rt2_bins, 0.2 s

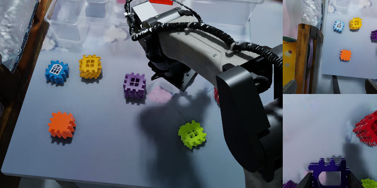R 385 -102 80, 26 -32 -91, -68 -73 6, 48. L 272 274 315, 45 0 -89, 0 -100 0, 94. Camera -31 -20 733, 49 2 -87, 0 -100 -2

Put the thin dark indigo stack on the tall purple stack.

0 130 150 138 128 129 176 240 128 128 128 128 128 128 0
